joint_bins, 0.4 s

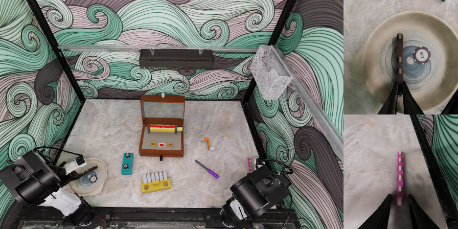R joints -62 77 15 2 -34 -45, 191 -467 14, 69 -10 -72, -14 -99 0, 34. L joints 51 88 41 -49 22 107, 175 410 28, 24 -34 -91, -82 -57 0, 11. Camera -172 -52 900, 66 0 -75, 0 -100 1

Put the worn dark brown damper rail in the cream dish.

128 128 128 128 128 128 91 129 128 128 128 128 130 0
